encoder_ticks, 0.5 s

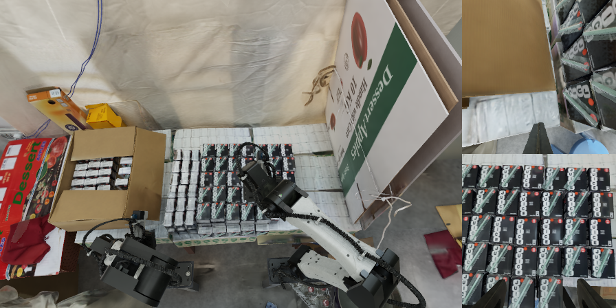R joints 42 65 58 -56 22 36, 240 -102 192, 57 0 -82, 0 -100 0, 67. L joints 64 68 8 -26 41 66, 149 283 -8, 62 -23 -75, -13 -97 20, 0. Camera -81 3 967, 49 -2 -87, -4 -100 0
2521,2787,2707,1414,2300,2456,67,2778,2819,2142,1753,2520,2796,0

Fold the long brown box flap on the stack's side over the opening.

2521,2787,2707,1414,2300,2456,68,2765,2813,2136,1821,2521,2769,0
